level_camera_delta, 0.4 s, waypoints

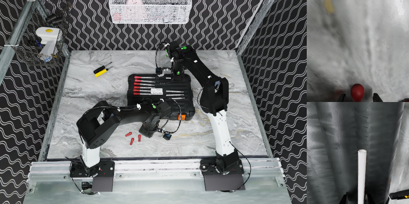R 141 850 620, 3 98 17, 4 -18 98, 20. L -8 922 328, -2 100 0, -48 -1 -88, 28. Camera 944, 1 88 48, 100 -2 0

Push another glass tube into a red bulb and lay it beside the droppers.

R500505501503498501501 L502512501500500499500
